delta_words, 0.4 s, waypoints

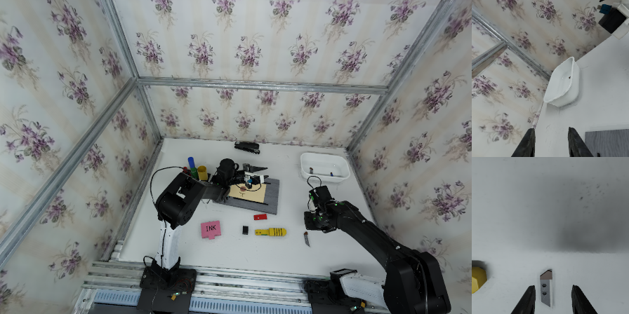R 326 821 338, 2 97 24, 100 -2 -2, 33. L 136 712 519, 97 3 22, 13 72 -68, 32. Camera 889, 1 76 65, 100 -1 0

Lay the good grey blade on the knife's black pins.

R left 7 down 10 near 30 tipnear 4 ccw 1 close 1 L right 0 tipaway 1 open 1
